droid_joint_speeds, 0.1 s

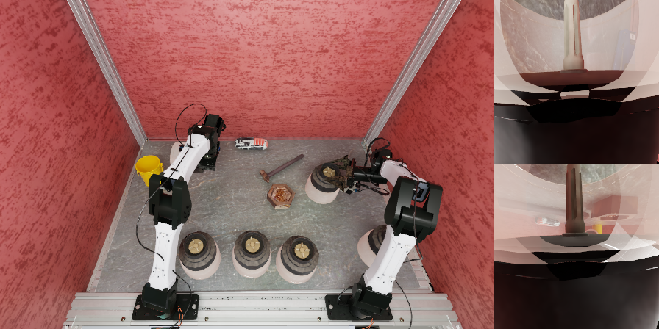R joints -18 121 88 -48 -73 99, 442 -273 144, 34 90 -29, -94 35 0, 79. L joints -15 131 126 -65 -14 -95, 516 208 125, 37 14 -92, 93 -13 35, 76. Camera -116 59 882, 62 -1 -78, 0 -100 1

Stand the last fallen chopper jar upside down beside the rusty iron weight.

[0.00, -0.05, 0.05, -0.11, 0.04, 0.03, 0.00, 0.10, -0.04, 0.35, -0.54, 0.72, 0.04, 0.39]
